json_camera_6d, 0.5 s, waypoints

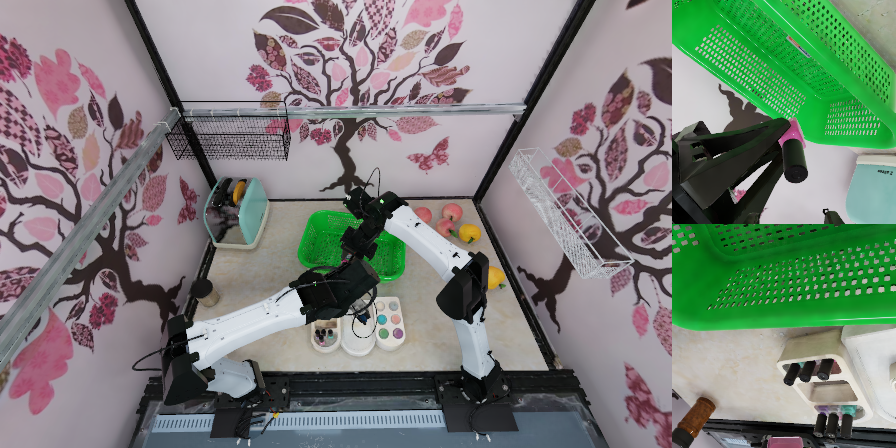R 33 105 815, -41 64 65, 84 55 -1, 16. L 19 130 733, 10 -17 98, -82 54 18, 30. Camera 887, -1 -64 -76
{"right": {"position": [0.033, 0.105, 0.815], "rotation": [0.359, -0.541, 0.761, 0.838, 0.545, -0.008], "gripper": 0.016}, "left": {"position": [0.019, 0.130, 0.733], "rotation": [0.566, 0.820, 0.085, -0.818, 0.545, 0.184], "gripper": 0.030}}

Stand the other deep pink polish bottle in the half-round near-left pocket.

{"right": {"position": [0.034, 0.102, 0.810], "rotation": [0.350, -0.550, 0.759, 0.841, 0.542, 0.005], "gripper": 0.001}, "left": {"position": [0.020, 0.131, 0.734], "rotation": [0.566, 0.820, 0.085, -0.818, 0.545, 0.184], "gripper": 0.030}}
